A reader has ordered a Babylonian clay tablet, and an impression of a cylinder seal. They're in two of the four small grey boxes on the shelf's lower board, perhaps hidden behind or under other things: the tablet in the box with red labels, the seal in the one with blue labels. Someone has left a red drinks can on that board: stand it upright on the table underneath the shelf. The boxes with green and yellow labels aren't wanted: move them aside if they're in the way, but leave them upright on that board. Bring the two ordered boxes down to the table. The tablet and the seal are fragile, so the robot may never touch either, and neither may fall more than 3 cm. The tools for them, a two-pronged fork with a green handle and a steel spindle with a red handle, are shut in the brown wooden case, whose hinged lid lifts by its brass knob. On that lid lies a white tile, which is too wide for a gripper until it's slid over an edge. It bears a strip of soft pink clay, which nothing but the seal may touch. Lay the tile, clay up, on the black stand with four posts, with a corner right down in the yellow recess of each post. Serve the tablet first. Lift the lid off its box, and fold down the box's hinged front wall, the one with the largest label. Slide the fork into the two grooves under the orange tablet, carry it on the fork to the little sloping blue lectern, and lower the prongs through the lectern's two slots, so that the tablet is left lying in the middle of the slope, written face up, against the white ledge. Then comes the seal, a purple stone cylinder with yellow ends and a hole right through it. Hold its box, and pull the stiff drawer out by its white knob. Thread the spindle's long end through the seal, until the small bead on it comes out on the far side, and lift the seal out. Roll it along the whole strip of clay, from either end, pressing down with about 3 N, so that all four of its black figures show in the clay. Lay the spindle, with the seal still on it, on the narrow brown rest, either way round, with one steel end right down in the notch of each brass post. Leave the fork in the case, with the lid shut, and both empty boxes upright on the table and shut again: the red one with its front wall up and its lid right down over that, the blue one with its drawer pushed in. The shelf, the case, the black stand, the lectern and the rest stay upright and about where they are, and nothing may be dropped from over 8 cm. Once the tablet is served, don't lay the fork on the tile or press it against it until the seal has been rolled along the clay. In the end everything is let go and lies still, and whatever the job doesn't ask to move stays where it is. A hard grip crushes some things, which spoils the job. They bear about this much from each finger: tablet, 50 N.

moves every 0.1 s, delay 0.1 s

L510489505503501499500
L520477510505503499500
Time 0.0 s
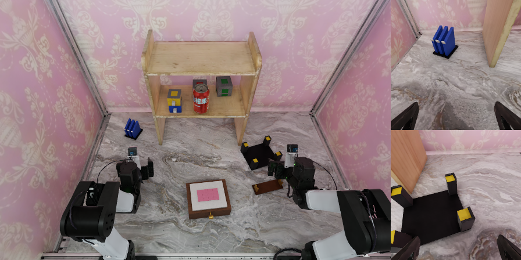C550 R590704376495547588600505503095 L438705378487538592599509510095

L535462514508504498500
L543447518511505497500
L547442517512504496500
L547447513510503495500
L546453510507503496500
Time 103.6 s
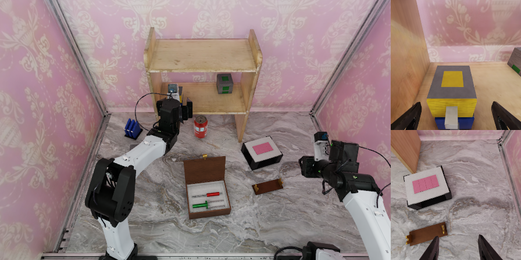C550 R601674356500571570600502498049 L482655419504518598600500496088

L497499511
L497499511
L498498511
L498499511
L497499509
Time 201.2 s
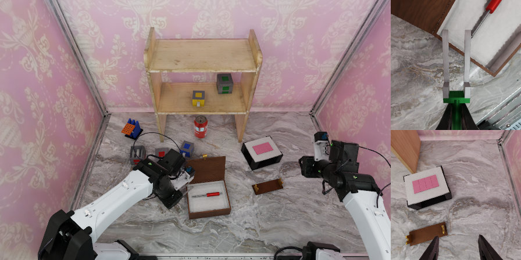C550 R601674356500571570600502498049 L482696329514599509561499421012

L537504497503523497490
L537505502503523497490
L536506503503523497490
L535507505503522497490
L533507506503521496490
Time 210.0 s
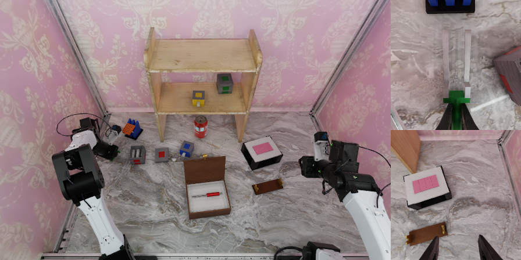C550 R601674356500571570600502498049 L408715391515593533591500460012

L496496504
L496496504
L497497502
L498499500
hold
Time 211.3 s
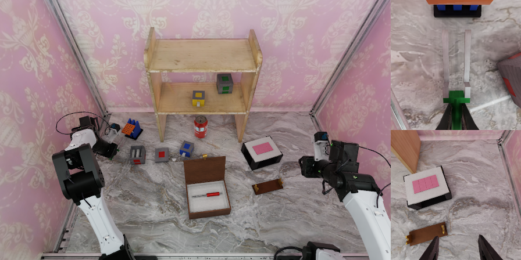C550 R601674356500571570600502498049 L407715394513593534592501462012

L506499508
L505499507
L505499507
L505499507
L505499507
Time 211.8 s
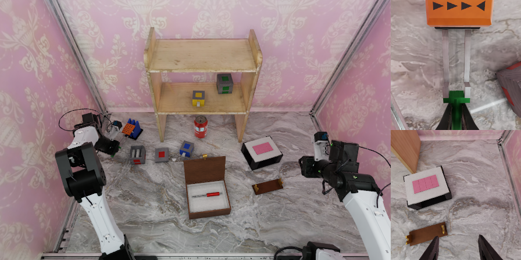C550 R601674356500571570600502498049 L408714397513593534592501462012

L505499507
L505499507
L505499507
L504500505
L503501502
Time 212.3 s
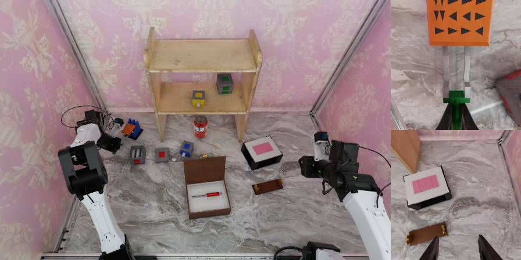C550 R601674356500571570600502498049 L410713400513593534592501462012

L502501499
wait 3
L502500502
L504499504
L504499506
L504499507
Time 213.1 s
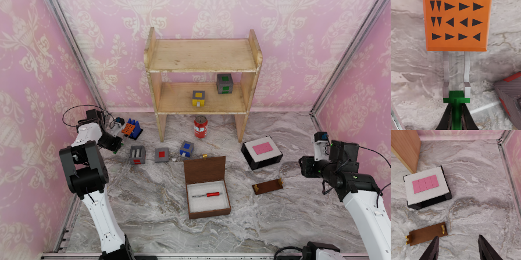C550 R601674356500571570600502498049 L411713401513593533592500461012

L503499507
L502499506
L502498506
L502498507
L503498507
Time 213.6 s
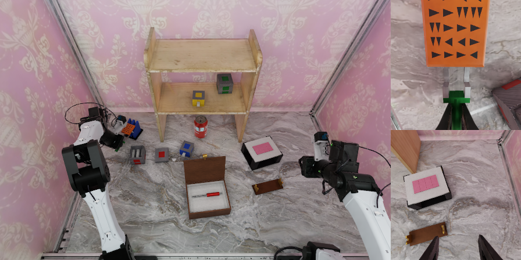C550 R601674356500571570600502498049 L412713404513593533592501461012

L503499507
L503500506
L503499506
L503499506
L503499506
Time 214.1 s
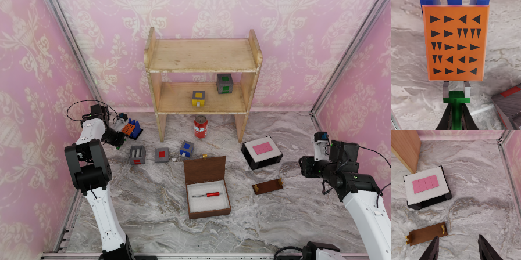C550 R601674356500571570600502498049 L413712406513593533592501461012

L502499504
L500500502
hold
hold
hold
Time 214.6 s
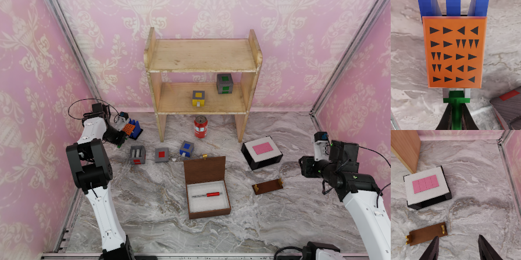C550 R601674356500571570600502498049 L414712407513593533592500461012

L499497500
L499495500
L499491500502500499490
L499489499
L499490499505500498490
L500489499507500497490
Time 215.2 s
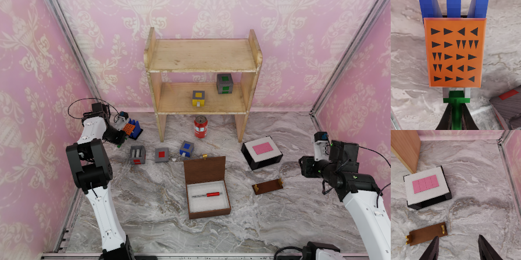C550 R601674356500571570600502498049 L414712407514593533592500461012

L501490500510501496490
L502485503512501496490
L502480506514501496490
L503477509515502496490
L503477510516502496490
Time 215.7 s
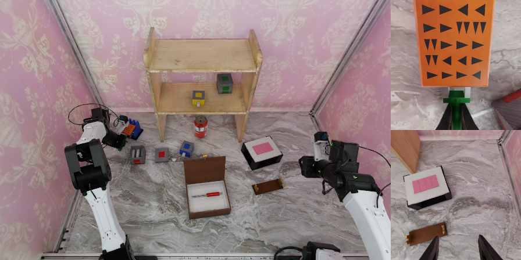C550 R601674356500571570600502498049 L414716406516592536593498462012

L503477510517502496490
L503477510517502496490
L503476510517502496490
L503476511517502496490
L502475510516502496490
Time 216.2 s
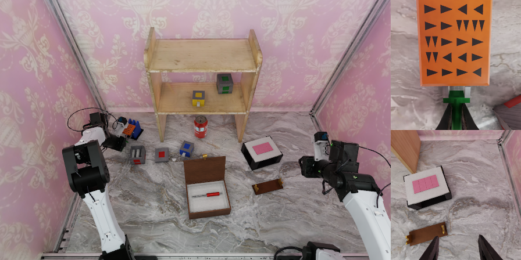C550 R601674356500571570600502498049 L414717407520587546593498462012

L502474510514502497490
L502473509512502498490
L501473508511502499490
L501475506509501499490
L500476504508501499490
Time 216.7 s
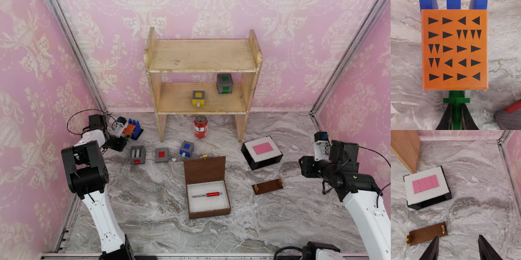C550 R601674356500571570600502498049 L415716408523583551592498462012

L500479504507501500490
L500486503505501500490
L500495501
hold
L499503499
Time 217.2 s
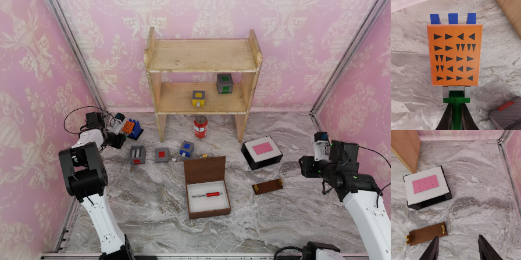C550 R601674356500571570600502498049 L415710409524579556592500461012

L499502500
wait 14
L500500502
L501499504
L502497507
L503497508
L504499507
L506504505497499499490
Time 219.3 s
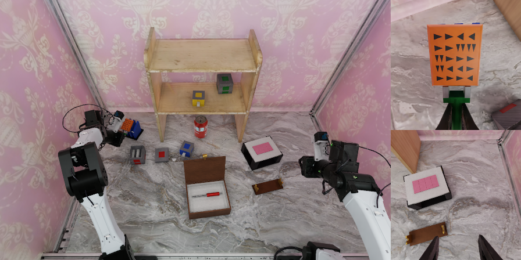C550 R601674356500571570600502498049 L414707412522578559592503461012

L507508503496500498490
L508509503496500498490
L507508503496500498490
L507507502496499498490
L507508502497499498490
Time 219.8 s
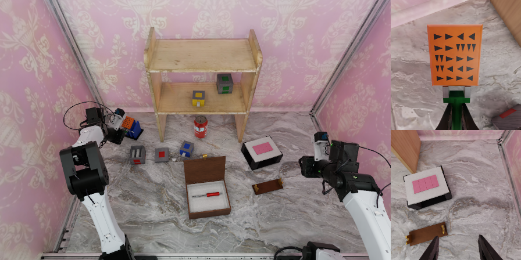C550 R601674356500571570600502498049 L415706414522578558592503461012

L506510502497500498490
L505511501497500498490
L505510501497500499490
L505509500497500499490
L505507501497500499490
